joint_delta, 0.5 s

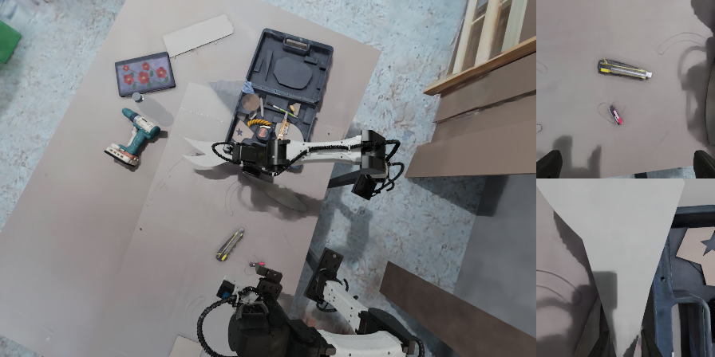R joints 24 121 100 -45 6 16, 470 -39 111, 43 8 -90, 12 -99 -3, 23. L joints 13 78 99 -83 6 12, 280 278 316, 47 0 -88, -1 -100 0, 94. Camera 337 56 938, 4 -8 -100, -90 -45 0

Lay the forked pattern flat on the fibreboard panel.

R566615653445549583493
